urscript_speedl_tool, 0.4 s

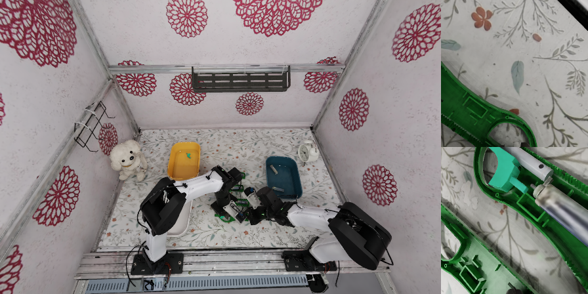R 110 865 309, -65 74 17, 69 48 54, 0. L 31 831 294, 18 94 -30, -76 -6 -65, 11. Camera 880, 0 77 64, 100 0 0

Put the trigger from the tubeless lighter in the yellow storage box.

speedl(in_tool([-0.001, 0.001, 0.001, 0.00, 0.00, 0.00]), a=5) # right
rq_move(255) # right
speedl(in_tool([0.001, -0.002, -0.002, 0.01, 0.00, 0.00]), a=5) # left
rq_move(255) # left
